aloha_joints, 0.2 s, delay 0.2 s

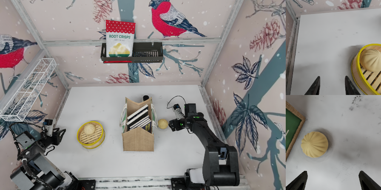R joints -1 79 48 -30 -15 -17, 328 -270 85, 46 25 -85, 36 -93 -9, 84. L joints 49 73 34 -14 51 44, 284 433 121, 83 -22 -51, -24 -97 2, 39. Camera -121 -58 912, 64 -1 -77, -2 -100 -1
[0.847, 1.277, 0.593, -0.236, 0.894, 0.771, 0.42, -0.025, 1.385, 0.837, -0.520, -0.259, -0.304, 0.90]

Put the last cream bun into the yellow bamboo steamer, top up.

[0.847, 1.277, 0.593, -0.236, 0.894, 0.771, 0.43, -0.038, 1.576, 0.937, -0.477, -0.626, -0.725, 0.90]
